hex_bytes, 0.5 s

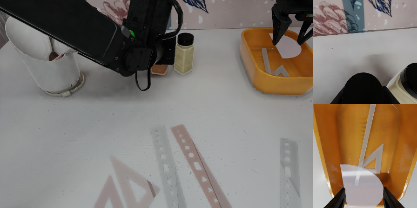R 307 248 452, -1 100 5, 100 1 -6, 55. L -4 275 481, 16 43 89, 99 -1 -17, 46. Camera 360, -2 71 70, 100 3 0

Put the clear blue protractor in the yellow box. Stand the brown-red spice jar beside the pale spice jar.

800800800800800800D707DE7DE7F481B79F81C4F8
